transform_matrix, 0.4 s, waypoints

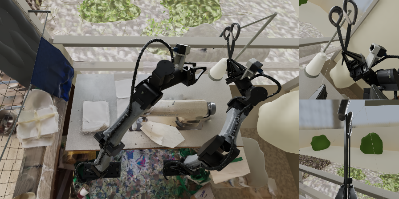R 437 -391 439, 87 44 21, 46 -89 -2, 8. L 372 -223 489, 43 -90 -4, -72 -37 59, 57. Camera 21 3 1018, 38 -5 -93, -3 -100 4
right matrix: -0.181 0.457 0.871 0.437 -0.117 -0.889 0.442 -0.391 0.976 -0.022 0.215 0.439; gripper: 0.008
left matrix: 0.546 -0.720 0.429 0.372 0.225 -0.367 -0.903 -0.223 0.807 0.590 -0.039 0.489; gripper: 0.057

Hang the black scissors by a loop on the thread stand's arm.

right matrix: -0.180 0.453 0.873 0.448 -0.119 -0.891 0.438 -0.411 0.976 -0.025 0.215 0.435; gripper: 0.000
left matrix: 0.551 -0.716 0.428 0.373 0.221 -0.370 -0.902 -0.224 0.805 0.592 -0.045 0.486; gripper: 0.058
